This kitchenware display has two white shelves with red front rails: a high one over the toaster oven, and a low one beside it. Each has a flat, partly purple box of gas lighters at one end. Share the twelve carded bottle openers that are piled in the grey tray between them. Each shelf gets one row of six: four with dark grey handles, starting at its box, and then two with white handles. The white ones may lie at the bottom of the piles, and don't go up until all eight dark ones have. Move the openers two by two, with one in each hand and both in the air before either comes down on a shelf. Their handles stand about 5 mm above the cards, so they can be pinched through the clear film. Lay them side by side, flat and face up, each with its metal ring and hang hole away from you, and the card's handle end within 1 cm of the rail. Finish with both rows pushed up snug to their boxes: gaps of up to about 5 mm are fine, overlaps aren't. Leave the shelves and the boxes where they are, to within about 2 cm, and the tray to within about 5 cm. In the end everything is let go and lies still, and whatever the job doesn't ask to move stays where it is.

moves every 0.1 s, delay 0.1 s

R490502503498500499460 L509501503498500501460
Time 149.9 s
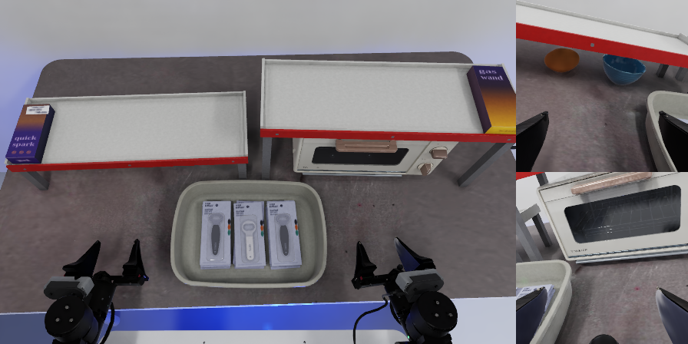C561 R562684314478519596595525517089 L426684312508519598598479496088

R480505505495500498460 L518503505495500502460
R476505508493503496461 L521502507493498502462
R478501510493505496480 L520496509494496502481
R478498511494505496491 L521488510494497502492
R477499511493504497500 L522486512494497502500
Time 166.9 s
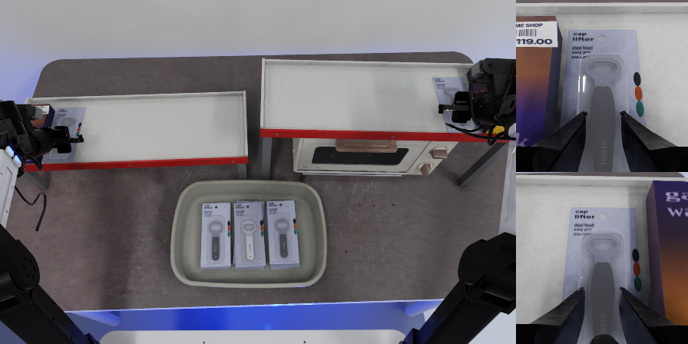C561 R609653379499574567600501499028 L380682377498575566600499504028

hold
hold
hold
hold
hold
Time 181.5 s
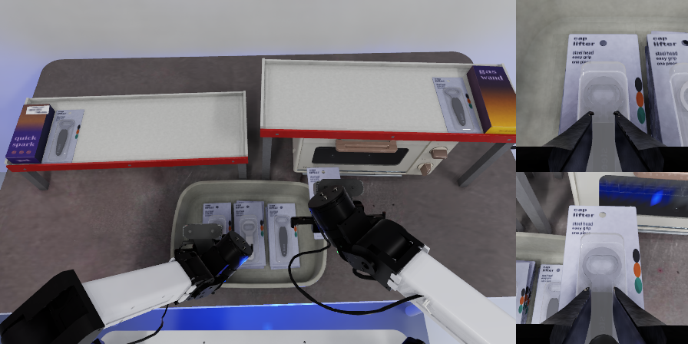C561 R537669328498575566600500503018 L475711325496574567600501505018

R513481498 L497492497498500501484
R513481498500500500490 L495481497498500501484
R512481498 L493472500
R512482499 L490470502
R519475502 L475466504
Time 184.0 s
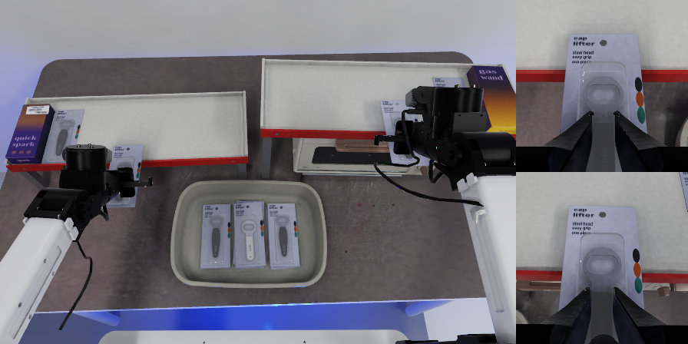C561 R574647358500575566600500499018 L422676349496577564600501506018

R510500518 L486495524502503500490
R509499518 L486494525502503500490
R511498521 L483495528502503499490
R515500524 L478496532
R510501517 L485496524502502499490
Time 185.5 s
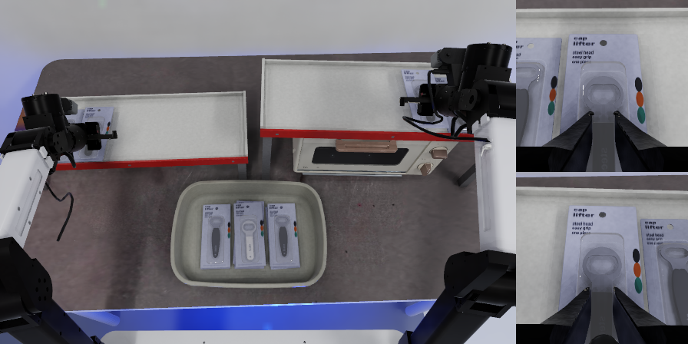C561 R589649380500575566600500499018 L401677376496576564600501504018

R502503506 L497499508
R501503506 L497500508
R500502504 L498499506
R499502503 L500498504
R498501502 L502497503
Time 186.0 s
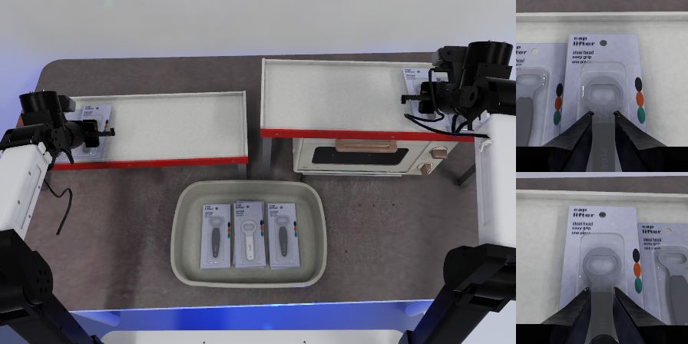C561 R590649381500575566600500499018 L399677378496577564600501504018

R498501502 L502497503
R498501501 L502498503
R498502501 L502498502
R498501501 L501498502
R499501501 L500498502
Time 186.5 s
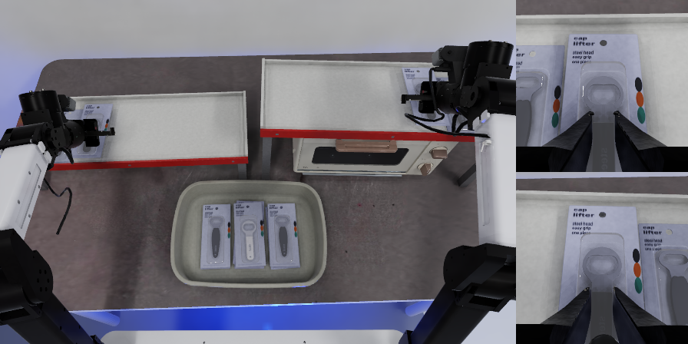C561 R589649381499575566600501500018 L399677378498576565600500503018

L500498501
hold
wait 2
R501510501501502499490 L499508502501499500490
R503518502501503498490 L497516503502498499490
R503513502501503498490 L497515502502497499490
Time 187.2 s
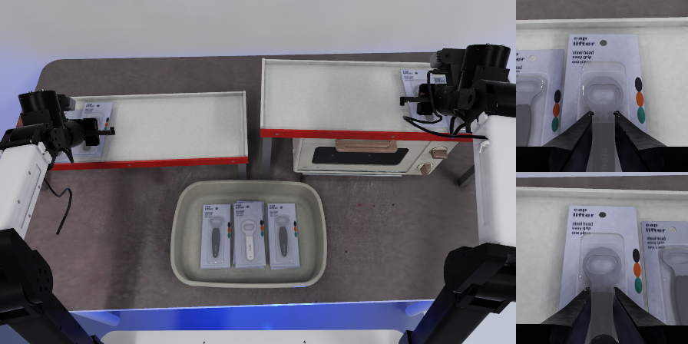C561 R589654381500575566600501499018 L399679379498575566600501503018

R504505501502502498490 L498511500
R503504498 L499508499
R503504498 L498507498
R504504497 L498505497
R507505497 L496503496
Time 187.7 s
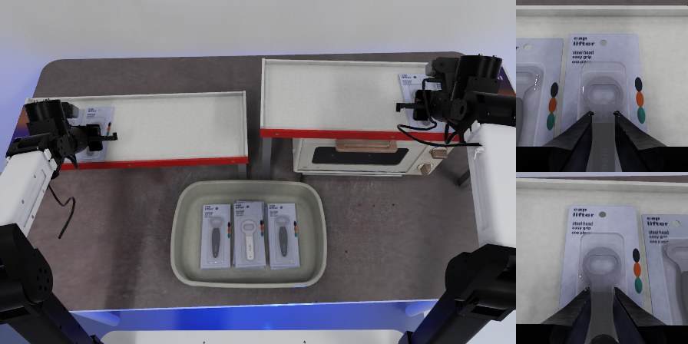C561 R590655382501573569600500499018 L398682379497574568600500505018

R509505496 L494503495
R509505495 L493503495
R510504495 L493503495
R510503495 L496503496
R510503495 L498503496
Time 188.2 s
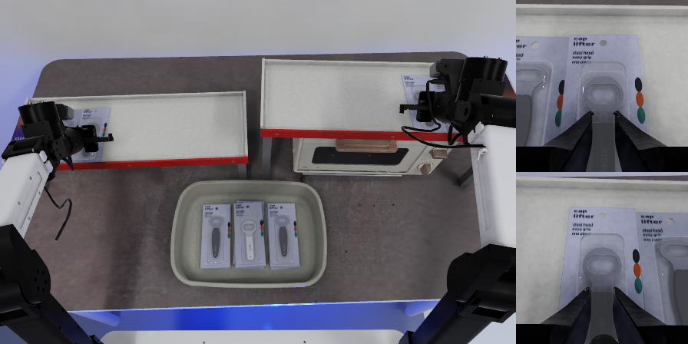C561 R592655381501573569600500499018 L396682378497573568600499505018

R507503496 L499503496
R505503496 L500502497
R503503497498501499514 L499502497498500500514
R503503497498501499512 L499502497498500500512
R503499497498501500509 L500499497498500500509
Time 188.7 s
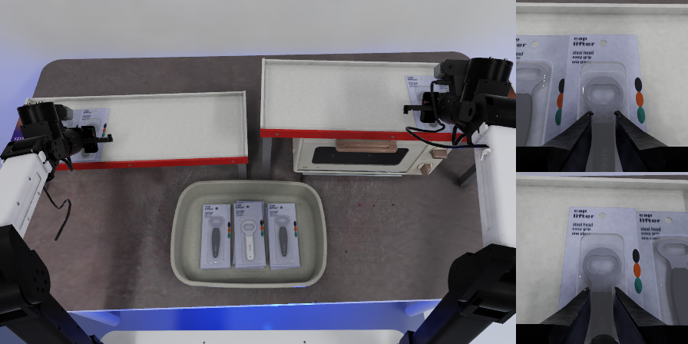C561 R594655381502573569600499498028 L396683378497574568600499505028

R501496497 L499495498
R501496498 L500496499
R501497499 L500497500
hold
hold
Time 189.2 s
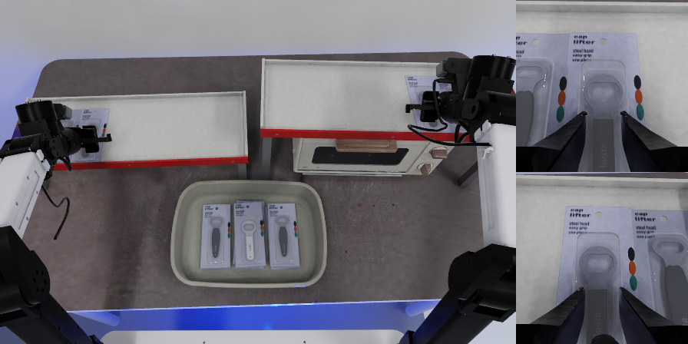C561 R594655380502574567600499498028 L396682377498575566600499505028

L500498501
hold
hold
hold
hold
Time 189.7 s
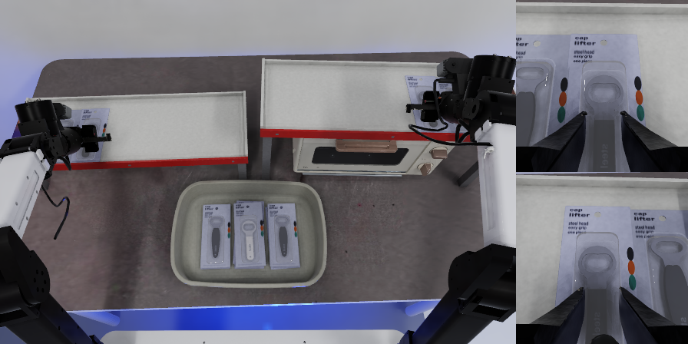C561 R594654380502574567600499498028 L396681377497575566600499505028

R500494499 L500494500
R500488499 L500488499
R499486492 L500485492
R499488485 L500486485
R491493479 L508492482
R482497476 L516500482
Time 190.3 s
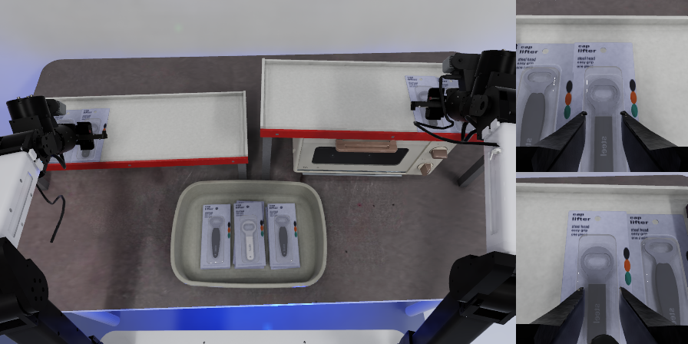C561 R594649375502574567600500498028 L397675374497574567600500505028

R477500477500500499509 L522504484499500500508
R479499478501501499509 L523502485500499500508
R479500477501502499505 L523501485501499499505
R476501475 L524500483
R474502474 L525500483
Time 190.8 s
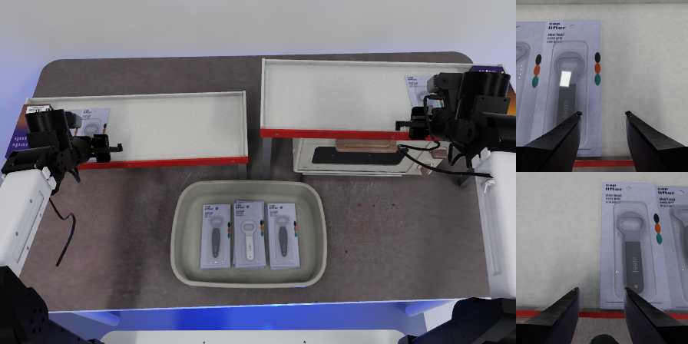C561 R580650362501574567600499499036 L410675365498575567600500503036

R482501482 L518500488
R483506484 L517501488
R479512483 L521502485
R473514480500501500500 L526502482
R482508487 L518501488
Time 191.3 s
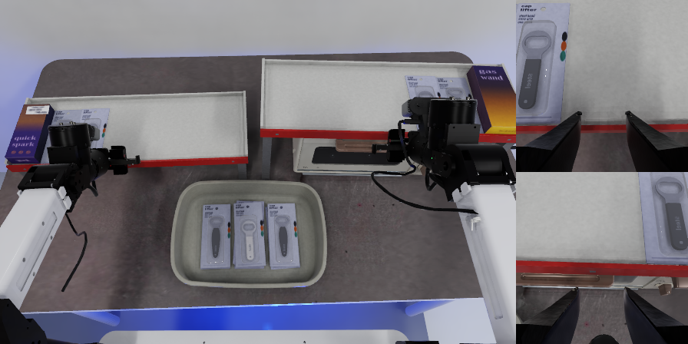C561 R570654353501575566600499500036 L420675358498574567600500503036

R484512489 L516503488
R481518489501501499500 L520506485499499500500
R475523487 L525507482
R483515492 L517506487
R484514492 L515508487
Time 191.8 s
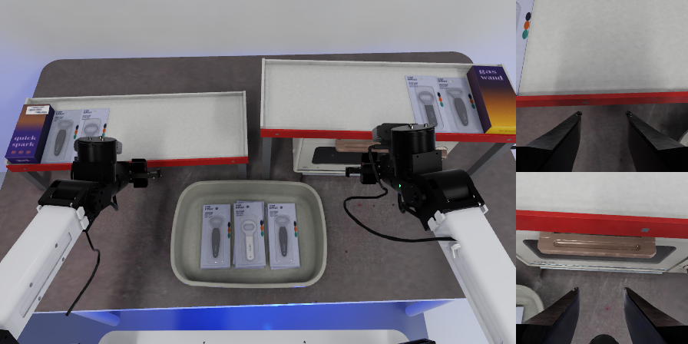C561 R560662347500576565600499502036 L430677352498575566600501502036

R481518491 L519511485
R476523488501501500500 L524512483
R484515492 L516508489
R484514493 L514509489
R481518491503502500500 L518512487
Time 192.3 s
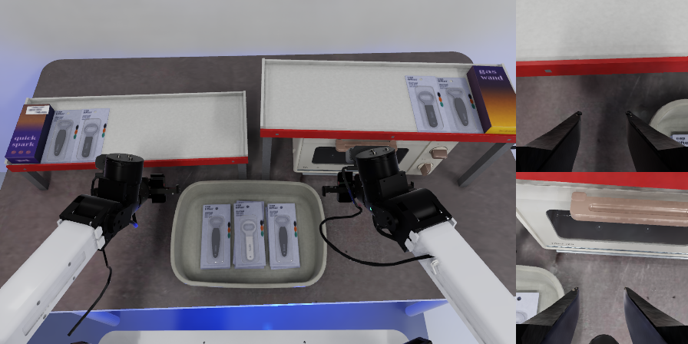C561 R550671342499575566600499502036 L438682346497575566600501503036

R476523488 L523515484500499500500
R485515492 L515510489
R485514493502502500500 L514510490
R481518491 L517512487
R476524488 L521515484
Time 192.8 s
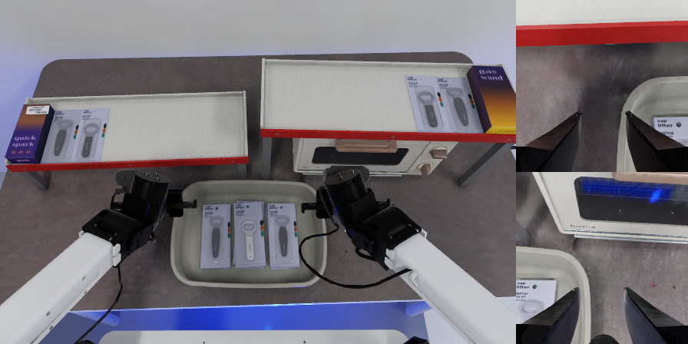C561 R540681337498576565600499504036 L449688339498575566600502501036

R484516492 L514511489
R485515493502502500500 L514510490501498499500
R481518492 L517512487
R477524488 L521515484500499500500
R485516492 L514511489
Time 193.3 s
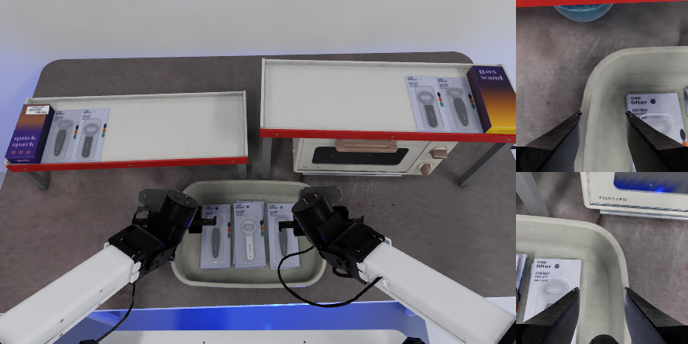C561 R529692331498576565600498505036 L459693332499576566600502500036

R485514493502502501500 L514511490
R484515493503502500500 L515511489
R483518491 L515512488
R488514494502502500500 L511510490
R491510496502503500500 L508508493
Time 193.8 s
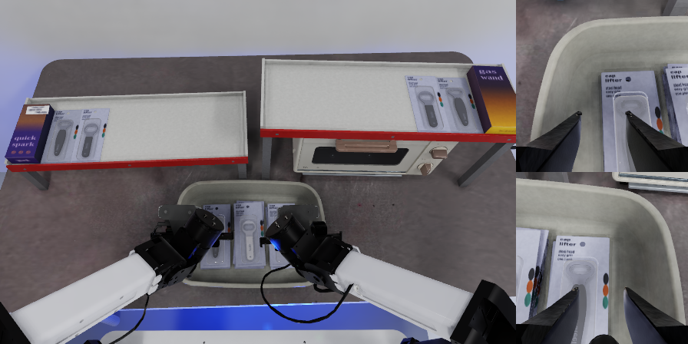C561 R520701326497576565600499505036 L467699327498576566600502500036

R493507497502503500500 L506506494
R495506497 L504505495
R496503499 L502505496
R497502499 L502504497
R497502499 L502504497
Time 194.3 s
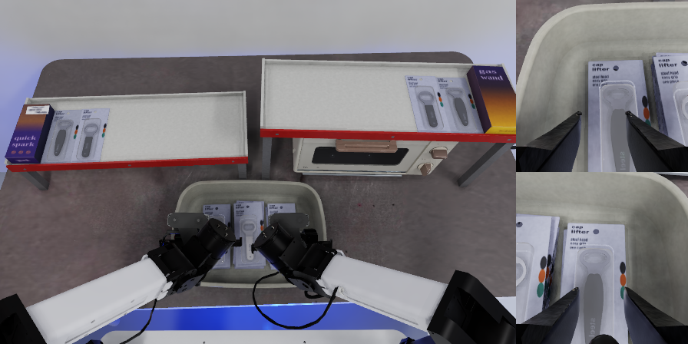C561 R517704324498576565600499504036 L470701325498575566600502501036

R497502499 L502504497
R497502500 L502503497
R499500501 L500502498
R501498501
R502497502 L498501501
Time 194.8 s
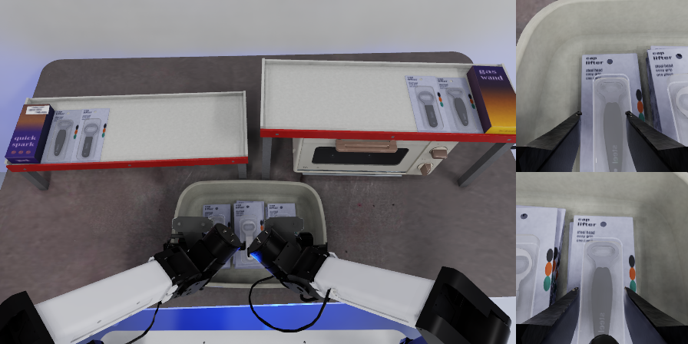C561 R515706324498576565600499504036 L471701324498575566600502501036

R502497502 L498501500
R502497502 L497500500
R502497502 L498500500
R501498501
hold
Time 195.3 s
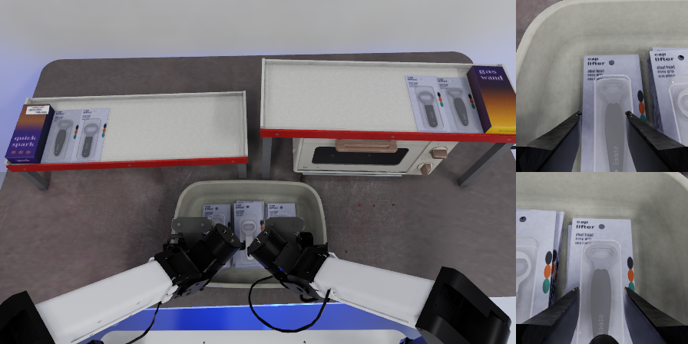C561 R515705324499575566600499503036 L471701324497575566600502502036

hold
hold
hold
R500510500
R500520500500499500500
R501522499
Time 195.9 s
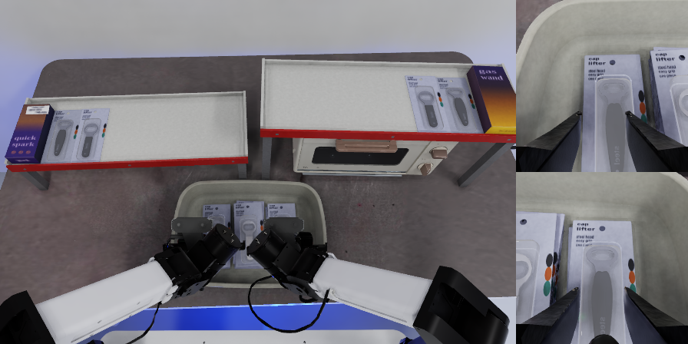C561 R515708324499575567600499503036 L471702324497575566600502502036

R501517500
R500510500
R500508499
R501505499499499499465
R501504499499499499465
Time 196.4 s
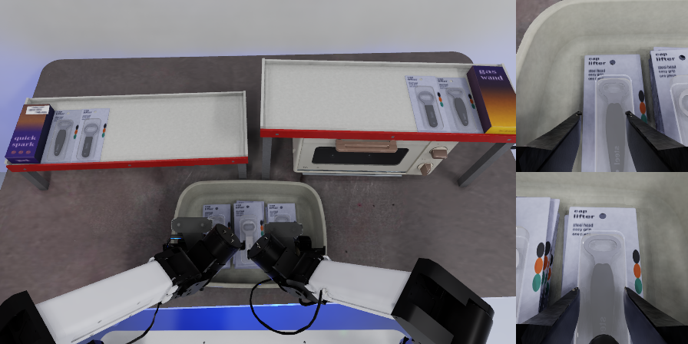C561 R515712325498574567600499503021 L471702324497575566600502502036

R501503498499499499478
R501502498499499500484
R505488499499499499484
R509474500499499499484
R511464502
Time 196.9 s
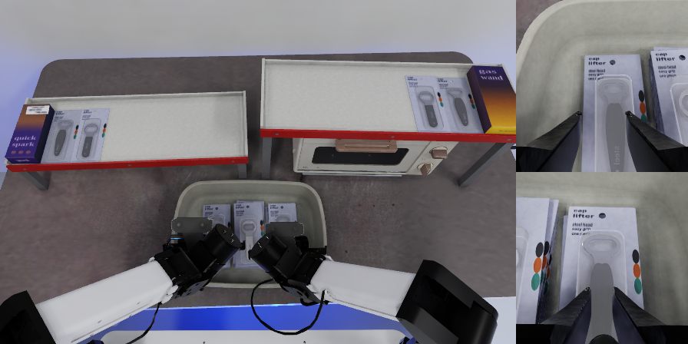C561 R517706325498574567600499503018 L471702324497575566600502502036

R506477501
R509480501
R511479501
R511474503
R509479501
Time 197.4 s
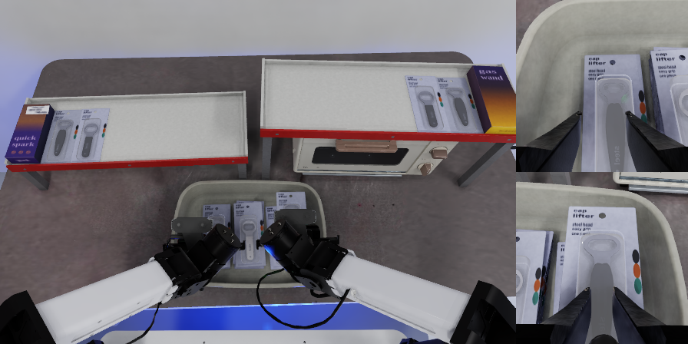C561 R522694326499574567600499503018 L471702324497575566600502502036

R508485500
R506487500 L503503500
R504489501 L505505500
R503491501 L506506500
R502492501 L505504500
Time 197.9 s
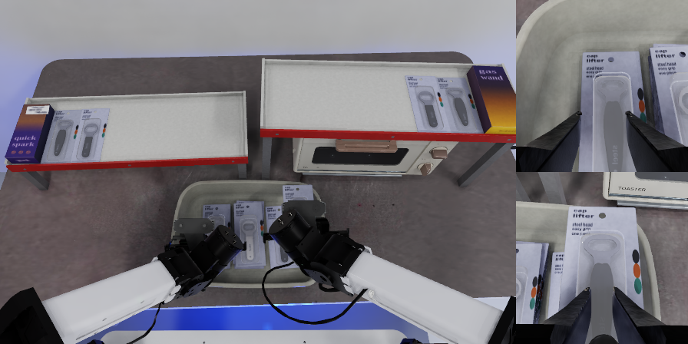C561 R524689327499574567600498503018 L472703324497575566600502502036

R502492500 L505504500
R502492500499500501490 L506504501
R502492501 L506504501
R501495501 L504501501
R500497500 L503499501
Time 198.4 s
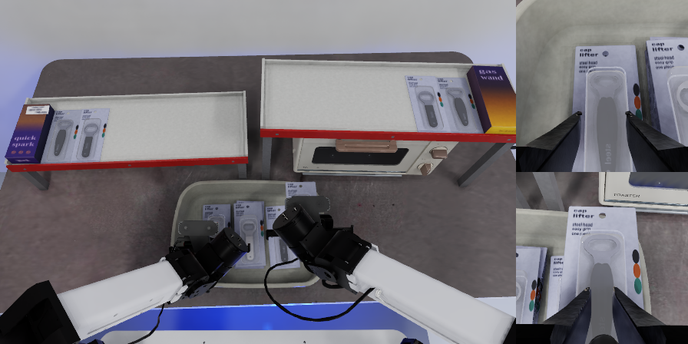C561 R525686327499575567600499503018 L473706324496575566600503502036

L502498501
L502498501
L502498501
L502498501
L502499500
hold
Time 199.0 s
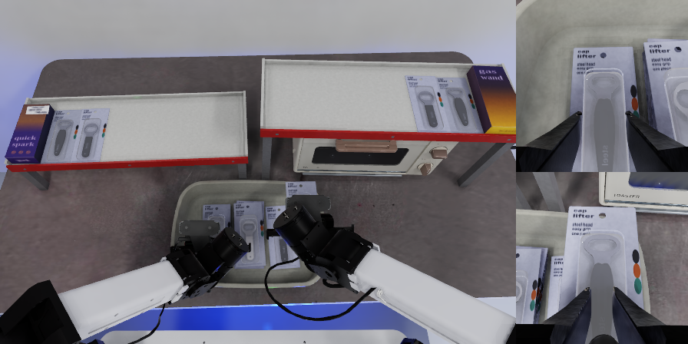C561 R525686327499575566600499503018 L474705324497575566600502502036

hold
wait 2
R504493501 L500510500
R507486502 L500520500500499500500
R510481502 L499521500
R511481502 L499516500
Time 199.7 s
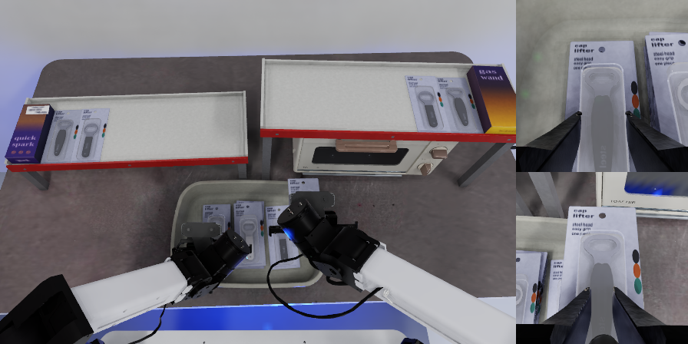C561 R527681328498575567600500503018 L474711324496575566600503503036

R511482501 L500509500
R511482501 L499506499
R511481501 L499503499500500500464
R511481502 L499503499499500500464
R510481502 L498502499499500500478
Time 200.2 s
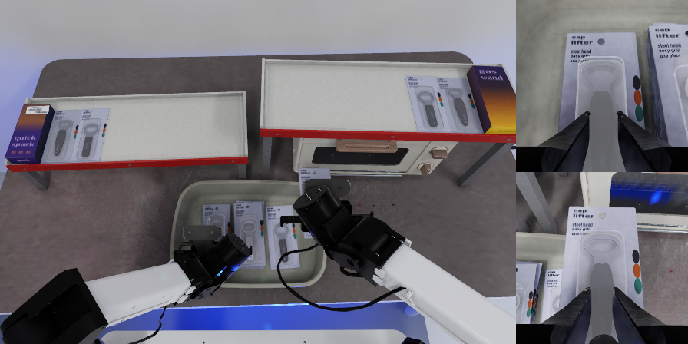C561 R533670330498575567600500503018 L474713324497575567600501503017

R510482501 L499502498499500500484
R511481501 L498491499499500500484
R511481501500501499490 L497481499499500500484
R511481502 L494472501
R511482502 L492470502
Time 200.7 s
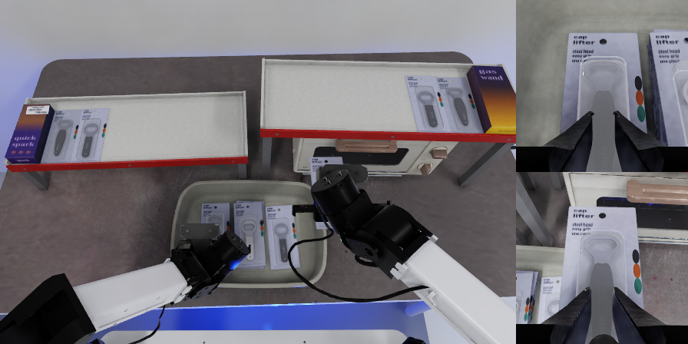C561 R537662331499574567600499502018 L473707324497575566600501504018

R515474504 L480463505
R519466505 L471456508
R518471506500500500490 L471462508
R514482506 L477473505
R512488509 L480480504498502502490
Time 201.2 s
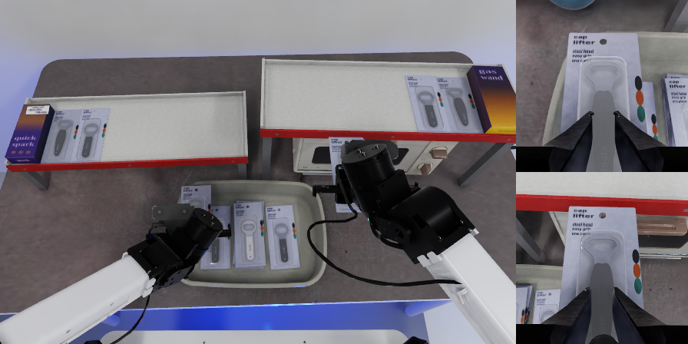C561 R545648334500574568600500500018 L462690327496575566600501505018

R512489512499500500490 L481478505
R513491516 L478476508
R514493520 L476475511
R514494523 L474473513
R508496515 L485482508
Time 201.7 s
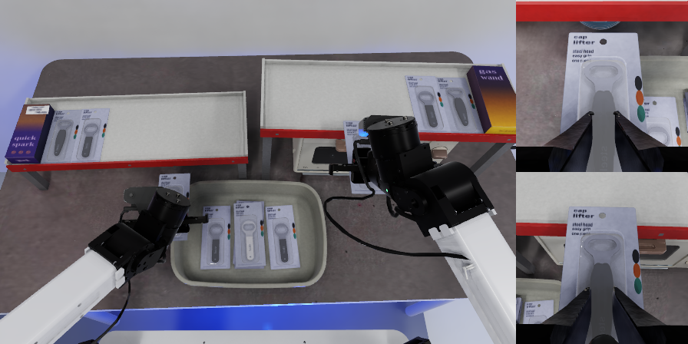C561 R553644343501575567600499499018 L449679332495575565600502506018

R506499514500500500490 L487487510
R507499517 L486488514
R511500523 L480487524
R512500526 L481490529
R512499528 L480492532
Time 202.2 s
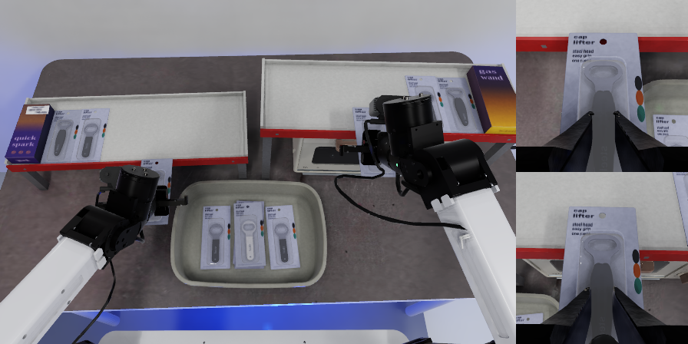C561 R558644352502575566600499498018 L439676341494577564600502506018

R507499519 L489493522502503499490
R507499519502499501490 L490493524503503499490
R509499523 L488494529502502499490
R512500528 L482494536
R507500519 L489494525502502499490
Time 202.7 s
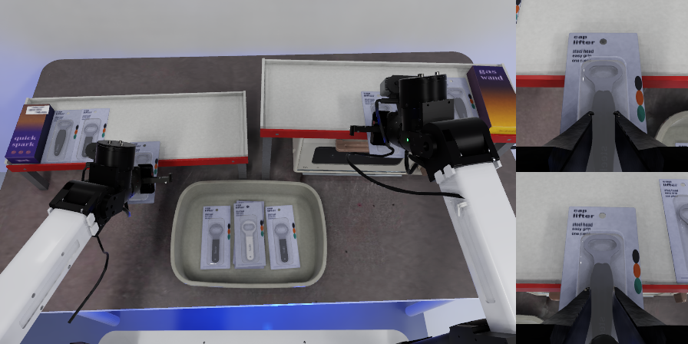C561 R564644362502575566600499497018 L431676353494577564600502507018

R507500519 L490495525502503499490
R509500523 L488495529502503499490
R512504527 L482495535
R507504519 L489495525502502500490
R506505517 L490495524502502499490
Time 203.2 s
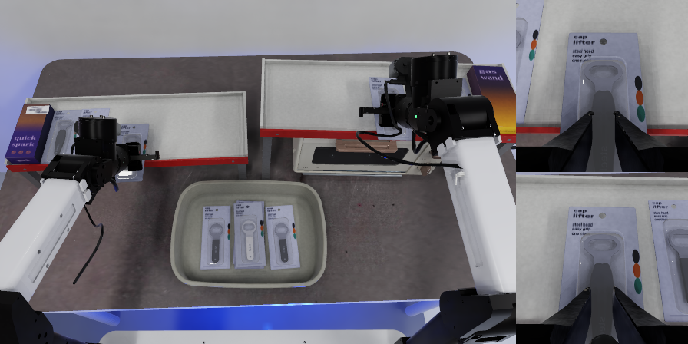C561 R568645371502575566600499497018 L424676364495577564600502506018

R507505519 L490496526502502499490
R509507520 L486497526
R506506517 L490498521
R504503514 L494497517502502499490
R503503512 L496498514
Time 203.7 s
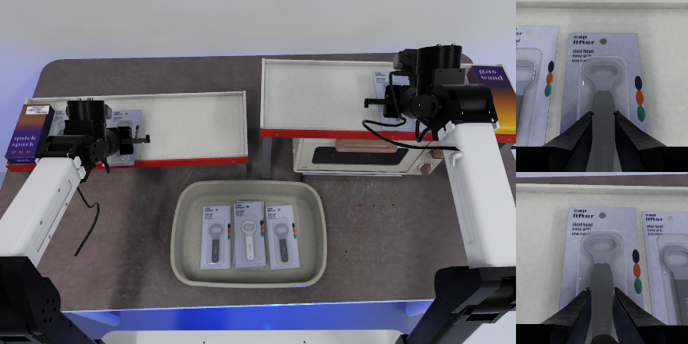C561 R572647378502575566600499498018 L418676374495577564600501506018

R502505510 L496499512
R501505509 L497498511
R500503508 L498498510
R501503508 L498498510
R501503508 L498498510
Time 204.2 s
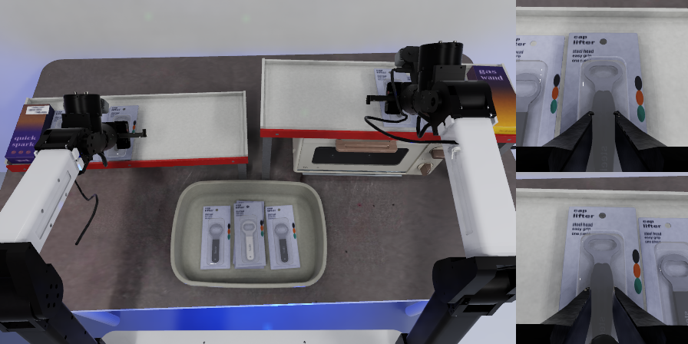C561 R573649380502575566600499498018 L416677377495577564600501506018

R501504508 L498498510
R499503506 L500497507
R499501504 L501497504
R498500504 L502497503
R498501503 L502496503
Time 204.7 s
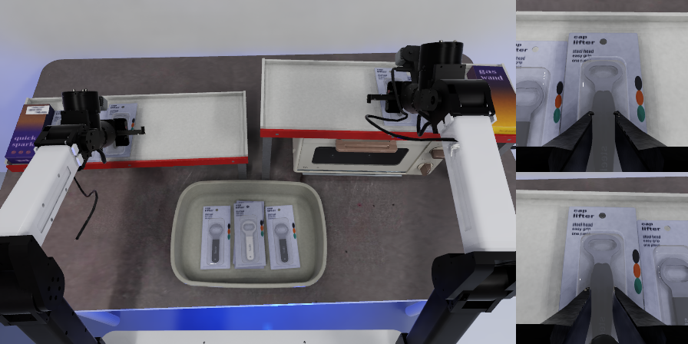C561 R574649381502575567600499498018 L415678379496577564600501506018

R498502503 L502496503
R498502503 L502496503
R499502502 L501497503
R499502501 L501498502
hold
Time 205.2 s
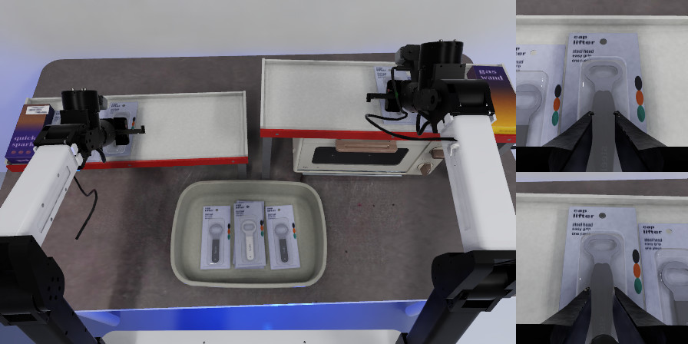C561 R574649382501574567600500498018 L416677379497576565600500505018

hold
hold
R502509500 L498508501
R503515500499501499490 L497515502502500500490
R504512500 L497516501
R503505499 L498512499
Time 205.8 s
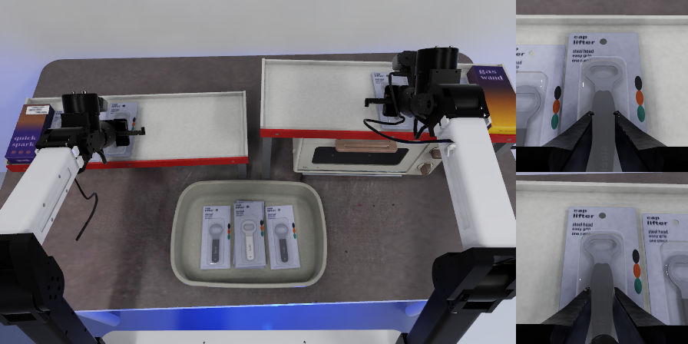C561 R574655382501576565600500498018 L415681380497575566600500505018

R503504498 L499509498
R503504497 L499508497
R504504497 L499505497
R505503496 L497503496
R507503495 L496503496
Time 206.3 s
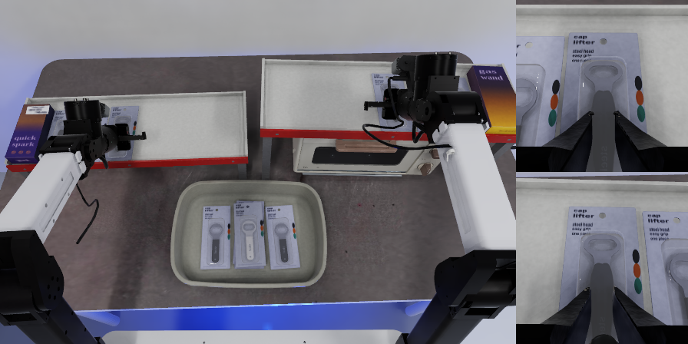C561 R574655382501574568600500498018 L414682380497574567600500504018

R507503495 L495503495
R507503495 L495503494
R505502495 L497503495
R503502496 L499503496
R502503497499500500514 L499503497499500501514
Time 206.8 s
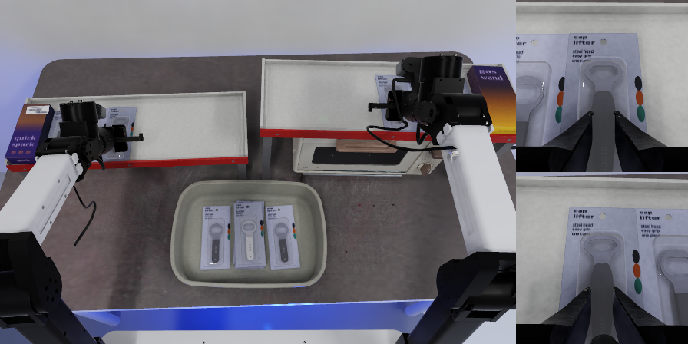C561 R576655381501574568600500498018 L413683379497574567600500504018

R502502497499500500512 L499503497499500501512
R502499497499501500509 L499499497499500501509
R500495498 L499495497
R500495498 L499496497
R500497499 L499498499
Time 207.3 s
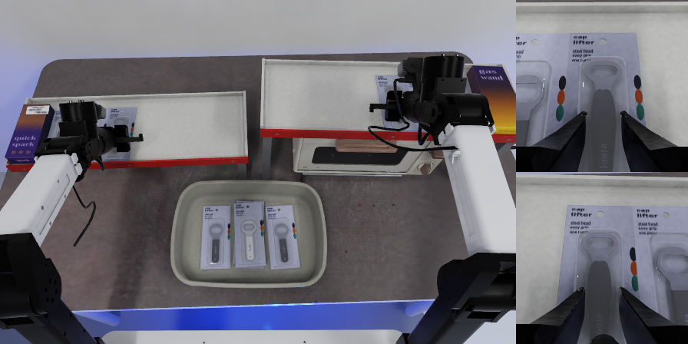C561 R576654381502574567600500498028 L413682378497574567600500504028

hold
hold
L499501498
L499501498
hold
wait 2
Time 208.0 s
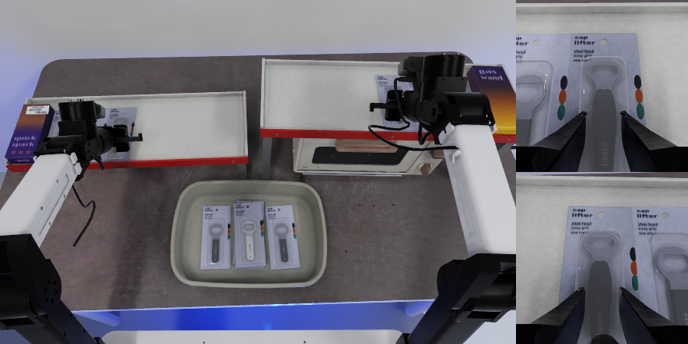C561 R576654380501574567600500498028 L413682378497574567600500504028

hold
R501493499 L500494500
R501488499 L500488499
R500485492 L500484492
R500487485 L500485485
R493492478 L507492482
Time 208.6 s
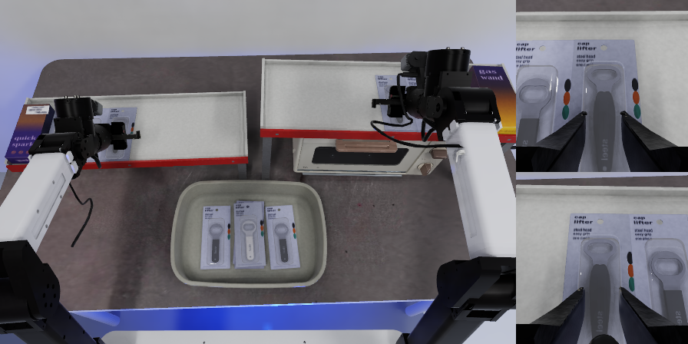C561 R576649377502574567600500497028 L413675375497574568600501504028

R486497475 L514501482
R482501475499500500509 L519504482498500499508
R482500476500500500509 L520502483499499499508
R481501474500500500505 L521501482500499499505
R478503472 L523502480
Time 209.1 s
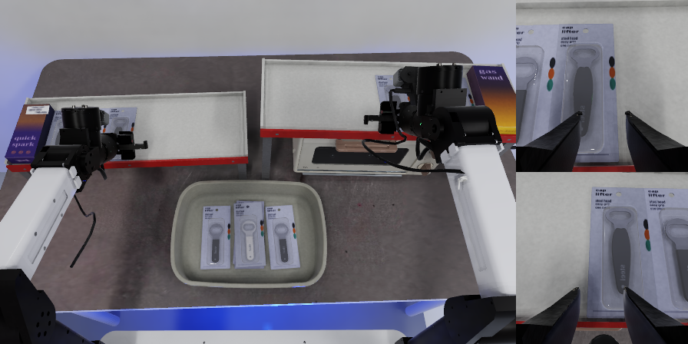C561 R567649364501575566600500499036 L422675366497575566600501503036

R477505471 L523501480
R486503481 L515500487
R488505485 L513501489500499499500
R486510485500500500500 L515503487
R480517482 L520505482498499500500
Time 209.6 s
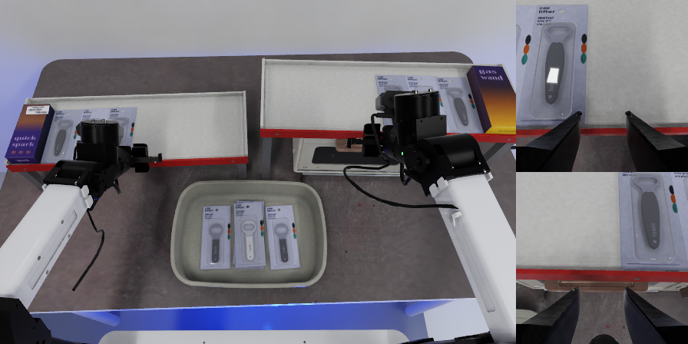C561 R558653354500576565600500500036 L431676359497575566600501503036

R479521483500499500500 L522506480
R478523483 L522508478
R486515490500500500500 L514507485
R486515491 L513508486499499499500
R484521490500500500500 L516511484498499499500
